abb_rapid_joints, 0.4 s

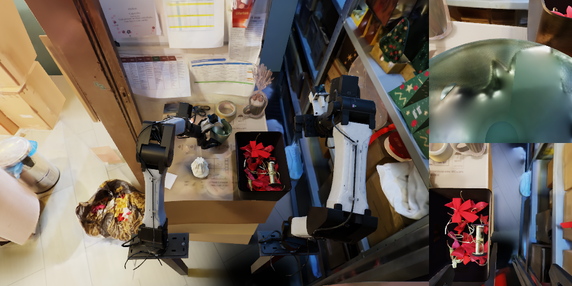R joints -13 77 98 -84 -5 -12, 277 -279 308, 46 -1 -89, 0 -100 1, 95. L joints -10 129 84 -20 56 59, 443 11 45, 9 -85 -51, -99 -11 1, 80. Camera -172 39 921, 55 -1 -83, -2 -100 0
T_ROB_R: MoveAbsJ [-13.0,77.3,98.0,-83.8,-5.4,-12.2], vmax, fine, tool0;
T_ROB_R: g_MoveTo 94.6;
T_ROB_L: MoveAbsJ [-10.1,129.3,84.5,-20.3,55.5,59.5], vmax, fine, tool0;
T_ROB_L: g_MoveTo 79.8;

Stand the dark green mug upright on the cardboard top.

T_ROB_L: MoveAbsJ [-9.2,127.9,76.8,-4.6,67.0,60.8], vmax, fine, tool0;
T_ROB_L: g_MoveTo 38.0;
